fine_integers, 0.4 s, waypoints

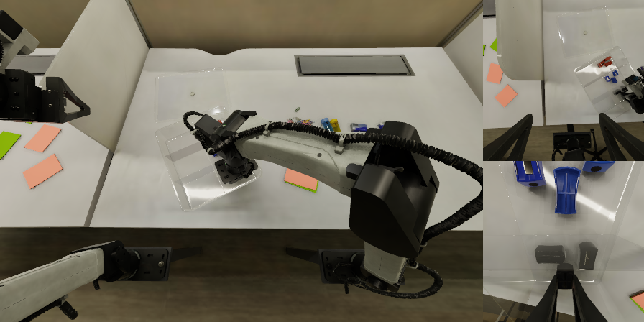R 243 25 29, 0 1 -100, 45 -89 -1, 20. L 275 348 296, 46 -2 -89, -3 -100 1, 94. Camera 57 5 554, 41 1 -91, 1 -100 -1
24274,2519,2851,-30416,-7300,-104,2009,27534,34763,29619,30370,-347,7384,9400

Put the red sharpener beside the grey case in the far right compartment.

24262,2471,2760,-30418,-7338,-177,3319,27526,34755,29635,30373,-393,7391,9400
